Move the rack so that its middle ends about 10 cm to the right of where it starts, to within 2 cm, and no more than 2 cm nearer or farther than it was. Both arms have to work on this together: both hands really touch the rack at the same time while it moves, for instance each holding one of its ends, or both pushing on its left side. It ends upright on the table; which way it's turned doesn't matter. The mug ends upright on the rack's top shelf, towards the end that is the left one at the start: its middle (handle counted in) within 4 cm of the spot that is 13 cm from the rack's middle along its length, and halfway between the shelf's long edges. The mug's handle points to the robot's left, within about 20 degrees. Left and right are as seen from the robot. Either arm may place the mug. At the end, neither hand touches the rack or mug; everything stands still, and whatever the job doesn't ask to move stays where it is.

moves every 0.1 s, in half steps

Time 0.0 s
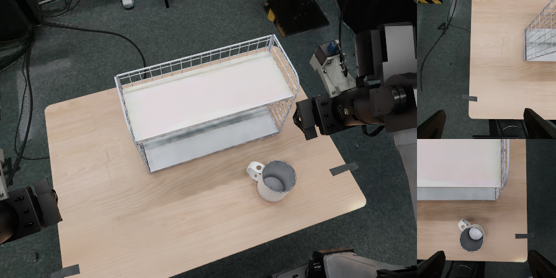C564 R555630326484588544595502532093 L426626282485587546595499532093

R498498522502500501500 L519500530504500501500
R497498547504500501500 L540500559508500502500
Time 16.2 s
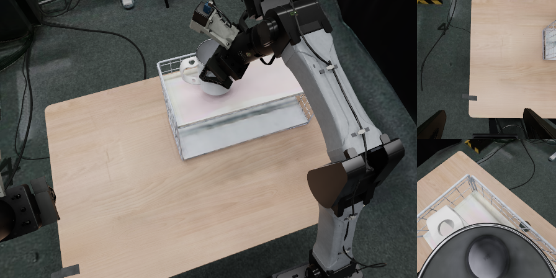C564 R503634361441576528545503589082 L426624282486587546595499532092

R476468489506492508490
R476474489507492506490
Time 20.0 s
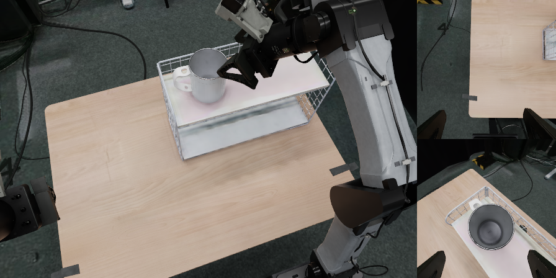C564 R512616350431566530541501591092 L426624282486587546595499532092

R527500493
R522500494501502504500
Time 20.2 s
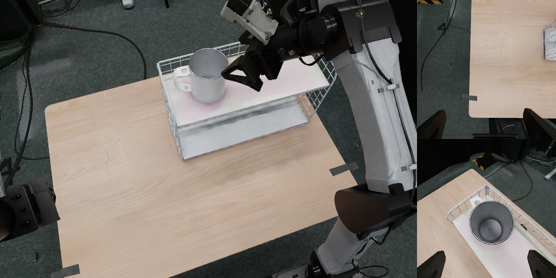C564 R514615349430565531541501591092 L426624282486587546595499532092

R520500495
R520500495
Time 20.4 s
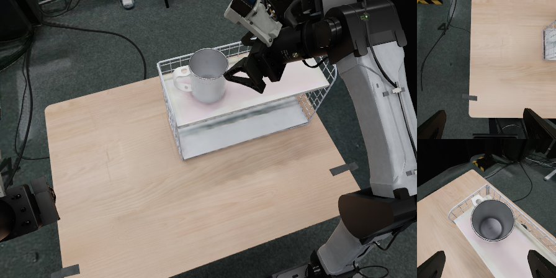C564 R515615348430564531541501591092 L426624282486587546595499532092

R521500498501502504500
R521502498
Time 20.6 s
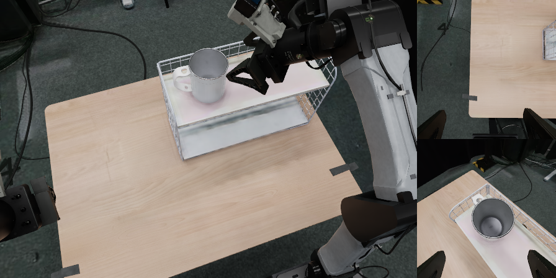C564 R516615348429563531541501591092 L426624282486587546595499532092

R516504500
R510504503
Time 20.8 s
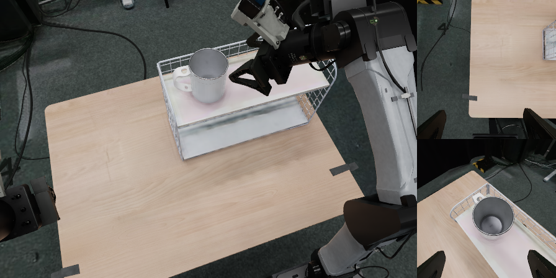C564 R517614347429563531541501591092 L426624282486587546595499532092

R507506506
R506506508
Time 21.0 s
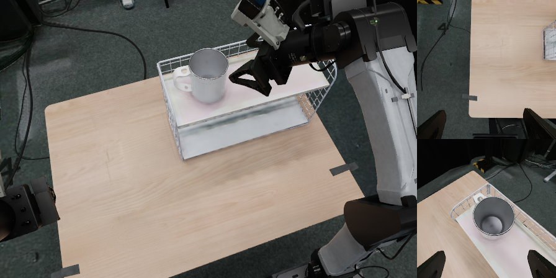C564 R517614347428563531541501591092 L426624282486587546595499532092

R508506508
R508506508
R506506508
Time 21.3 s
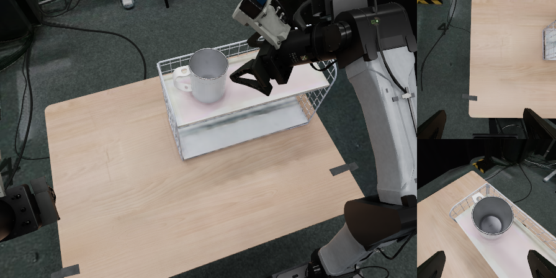C564 R517614347429562532541501591092 L426624282486587546595499532092

R503504505
R501504502
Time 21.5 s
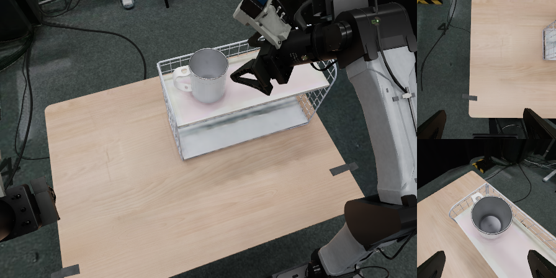C564 R517615347429562532542501591092 L426624282486587546595499532092

R501504502
R501504502
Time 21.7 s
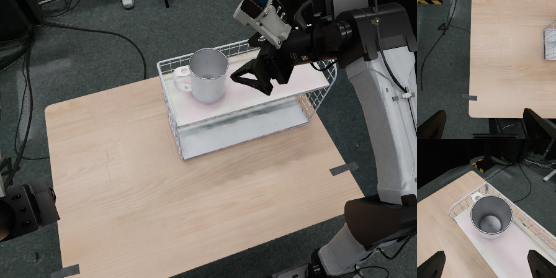C564 R518615348429562532542501591092 L426624282486587546595499532092

hold
hold
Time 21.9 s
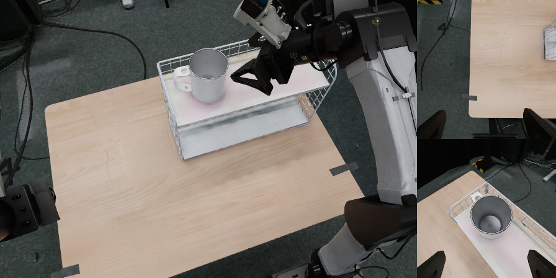C564 R518615348429562532542501591092 L426624282486587546595499532092

hold
hold
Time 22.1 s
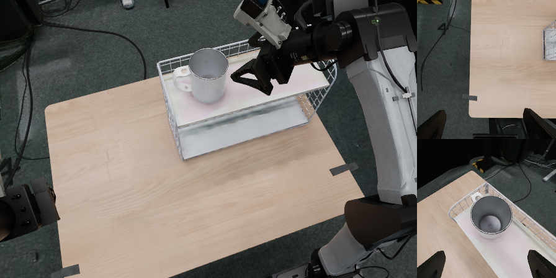C564 R518615348429562532542501591092 L426624282486587546595499532092

hold
hold
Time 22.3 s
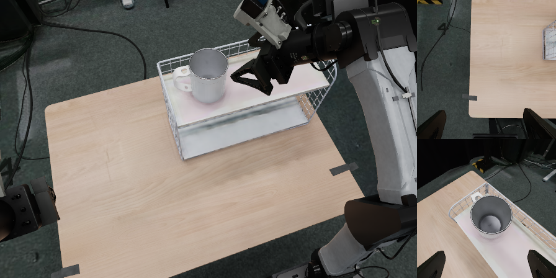C564 R518615348429562532542501591092 L426624282486587546595499532092

hold
hold
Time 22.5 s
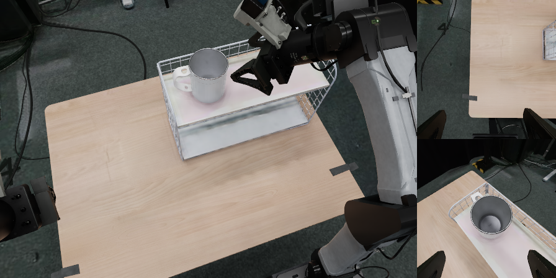C564 R518615348429562532542501591092 L426624282486587546595499532092

hold
hold
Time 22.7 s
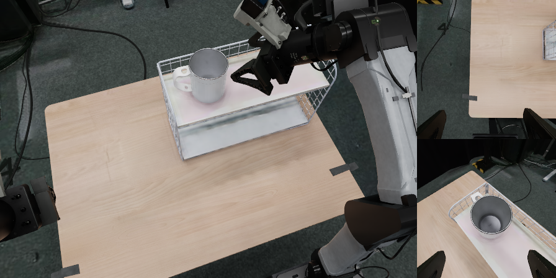C564 R518615348429562532542501591092 L426624282486587546595499532092

done
